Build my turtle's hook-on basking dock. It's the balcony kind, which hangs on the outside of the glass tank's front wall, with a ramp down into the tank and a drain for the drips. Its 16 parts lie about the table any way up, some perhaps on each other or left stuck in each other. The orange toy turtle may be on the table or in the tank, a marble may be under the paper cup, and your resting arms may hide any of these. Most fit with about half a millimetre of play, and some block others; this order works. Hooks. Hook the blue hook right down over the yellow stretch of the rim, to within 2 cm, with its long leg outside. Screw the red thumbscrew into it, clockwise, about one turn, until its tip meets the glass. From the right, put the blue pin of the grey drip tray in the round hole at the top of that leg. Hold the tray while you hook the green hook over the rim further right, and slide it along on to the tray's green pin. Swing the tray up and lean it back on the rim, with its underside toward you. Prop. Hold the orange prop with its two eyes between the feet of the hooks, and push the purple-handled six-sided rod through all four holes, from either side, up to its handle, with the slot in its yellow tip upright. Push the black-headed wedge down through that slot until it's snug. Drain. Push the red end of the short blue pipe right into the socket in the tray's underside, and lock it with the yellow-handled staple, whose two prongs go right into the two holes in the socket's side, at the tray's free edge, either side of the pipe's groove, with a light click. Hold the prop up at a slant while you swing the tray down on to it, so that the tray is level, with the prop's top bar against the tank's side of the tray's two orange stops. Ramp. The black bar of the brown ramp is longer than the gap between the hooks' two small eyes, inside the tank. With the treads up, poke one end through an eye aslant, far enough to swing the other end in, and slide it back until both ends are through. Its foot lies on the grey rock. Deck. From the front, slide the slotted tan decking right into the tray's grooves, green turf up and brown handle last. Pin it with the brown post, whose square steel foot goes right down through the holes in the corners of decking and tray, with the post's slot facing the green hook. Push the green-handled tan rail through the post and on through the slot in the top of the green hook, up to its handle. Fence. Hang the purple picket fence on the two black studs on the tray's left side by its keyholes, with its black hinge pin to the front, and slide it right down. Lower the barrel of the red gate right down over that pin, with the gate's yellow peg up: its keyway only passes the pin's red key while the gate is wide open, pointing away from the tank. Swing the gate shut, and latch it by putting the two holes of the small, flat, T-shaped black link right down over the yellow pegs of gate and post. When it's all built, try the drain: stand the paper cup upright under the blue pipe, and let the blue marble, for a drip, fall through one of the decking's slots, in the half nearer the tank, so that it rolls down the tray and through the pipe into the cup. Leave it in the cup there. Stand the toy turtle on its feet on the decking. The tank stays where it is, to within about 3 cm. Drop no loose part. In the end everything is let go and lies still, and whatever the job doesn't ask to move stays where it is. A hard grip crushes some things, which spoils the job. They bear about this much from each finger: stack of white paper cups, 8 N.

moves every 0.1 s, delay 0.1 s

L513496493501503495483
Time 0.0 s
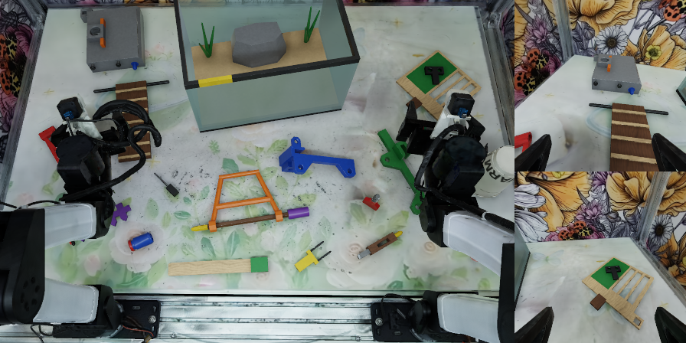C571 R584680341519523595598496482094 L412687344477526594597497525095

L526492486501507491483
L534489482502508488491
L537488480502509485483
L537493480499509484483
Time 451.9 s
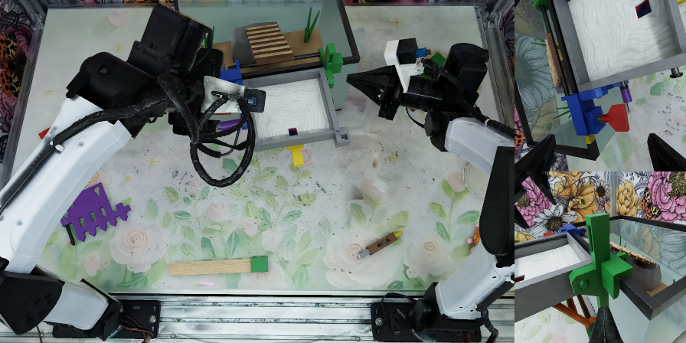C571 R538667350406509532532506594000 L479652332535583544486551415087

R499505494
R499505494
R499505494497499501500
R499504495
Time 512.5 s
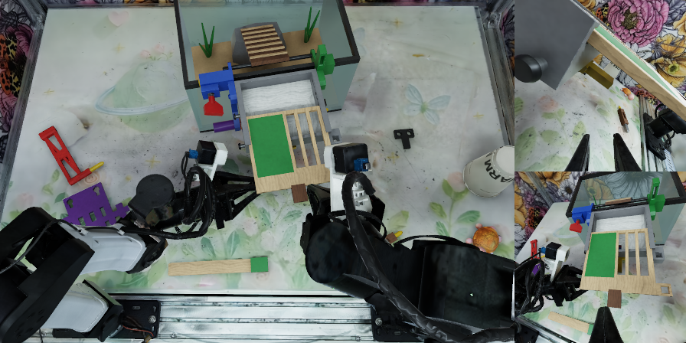C571 R515644287464553577593524526000 L496680301595510530531444423024

R493526500514507530500
R492522500512507531500
R493516499509507530500
R494509499507506528500
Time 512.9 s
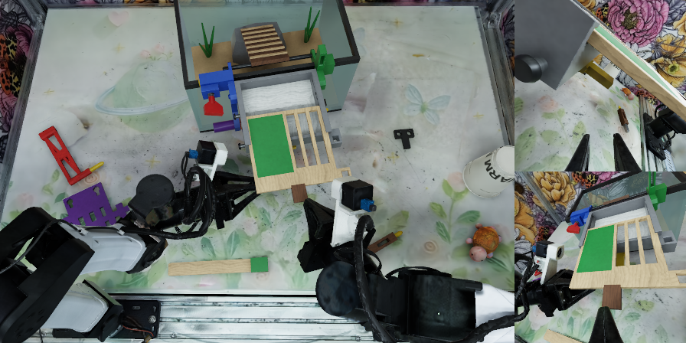C571 R514658287461535585589536526000 L496680301595510530531444423024

R495499499505504523500
R497499499503504520500
R498500498502503518500
R499507497502502515500
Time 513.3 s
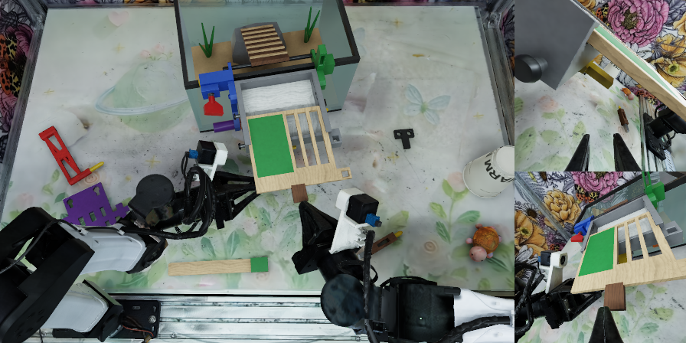C571 R513659287460523589583549525000 L496680301595510530531444423024

R499511496501501512500
R499510496501501511500
R498508496500500510500
R499509496500500510500
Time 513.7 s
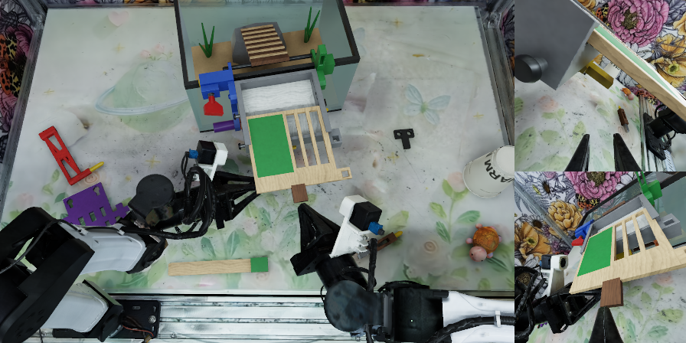C571 R513662287460518590580554525000 L496680301595510530531444423024

R499510496500500509500
R500509496500500508500
R500505497499499506500
R500502497499499505500
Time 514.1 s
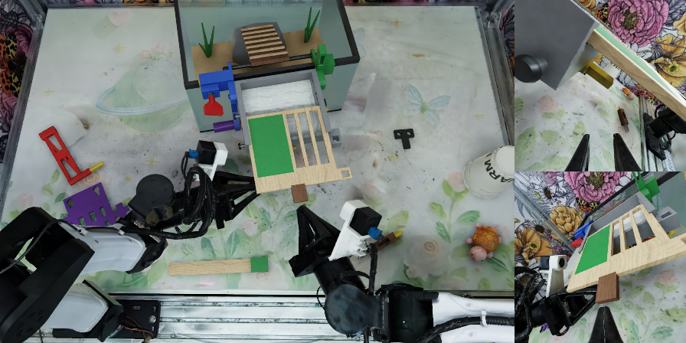C571 R513664287461515591578558524000 L496680301595510530531444423024

R500503497499498504500
R500504497499498503500
R500505497499498503500
R500504497
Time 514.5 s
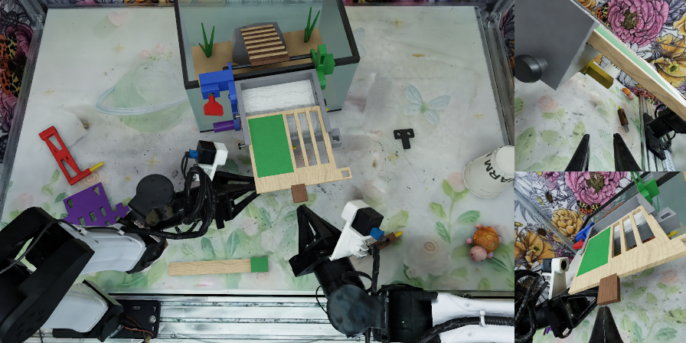C571 R513664287461514591577559524000 L496680301595510530531444423024

R499502497
R499500498
R499501498
R499501499
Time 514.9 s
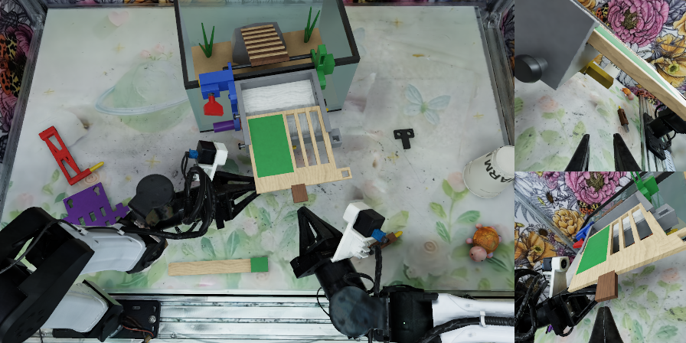C571 R513664286460514591576561524000 L496680301595510530531444423024

R498501499
hold
hold
hold
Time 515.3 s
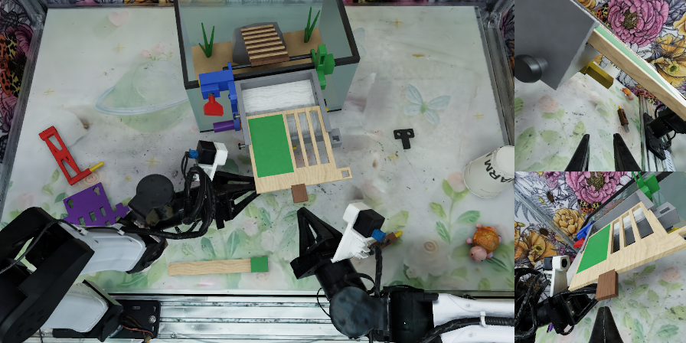C571 R513665286459514590575561525000 L496680301595510530531444423024

hold
R498500505
R497499509
R496499515
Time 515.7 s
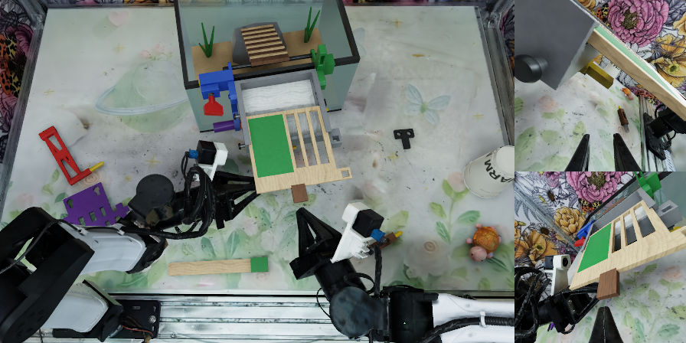C571 R512665286458514590575561525000 L496680301595510530531444423024

R495498519
R494496521
R493494521
R492492521
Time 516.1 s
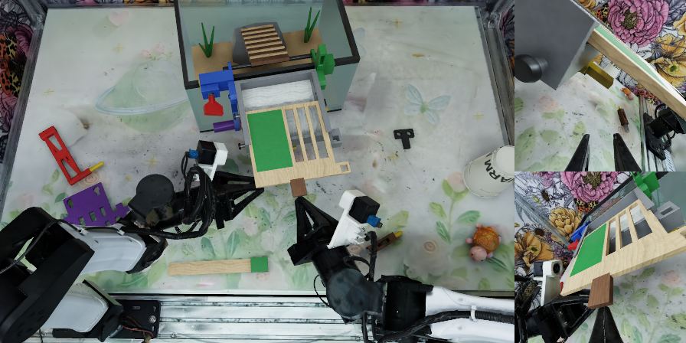C571 R512667293460516590576561523000 L496680301595510530531444423024

R490490520
R489488520502498501500
R489486518502498502500
R490485515503498502500
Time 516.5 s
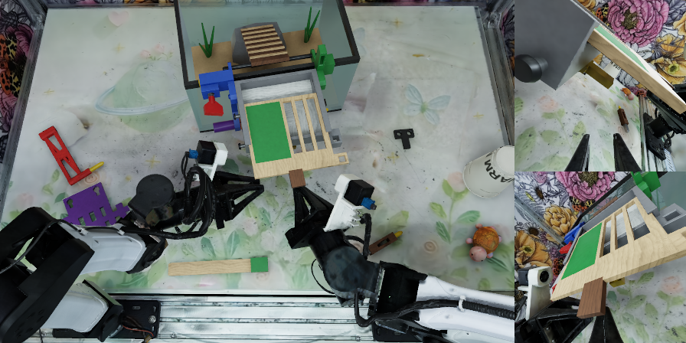C571 R511668299461518590577559522000 L496680301595510530531444423024

R491485513503498502500
R492485512503498502500
R493485512503499503500
R494486509503499503500
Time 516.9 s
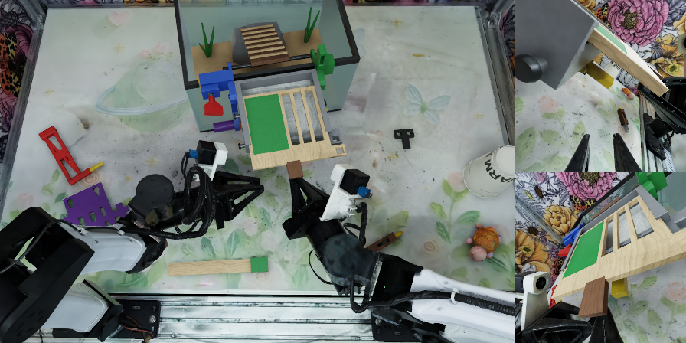C571 R510668302460518590577559523000 L496680301595510530531444423024

R494486509503500503500
R494485511503500503500
R495485511503500502500
R495485509503500502500
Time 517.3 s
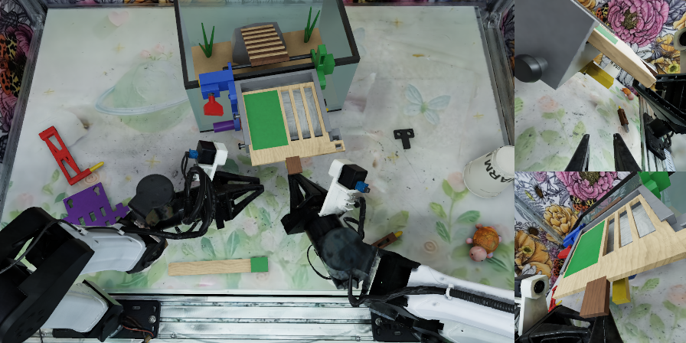C571 R510668304459518590577560523000 L496680301595510530531444423024

R496486506503500502500
R496486505503500502500
R497486505503500502500
R497486505503500502500
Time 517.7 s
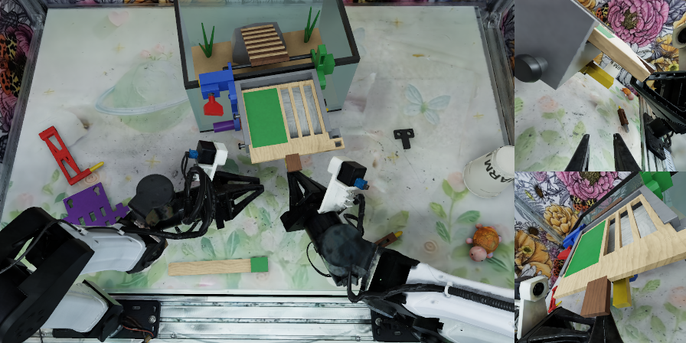C571 R509668304459518589577559524000 L496680301595510530531444423024

R497487504503501503500
R498489503502501503500
R499491502502501503500
R500494501
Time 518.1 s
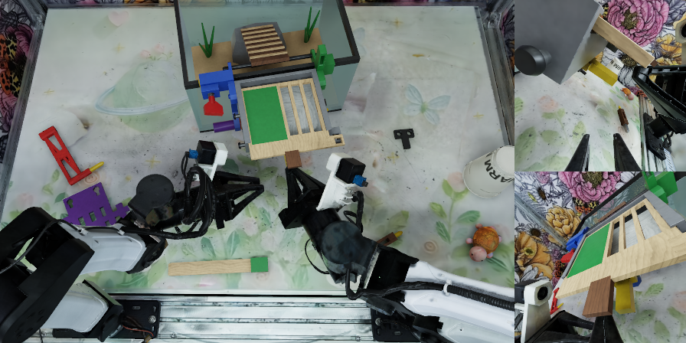C571 R509665305458516590576560525000 L496680301595510530531444423024

R501496501
R501497501
hold
hold
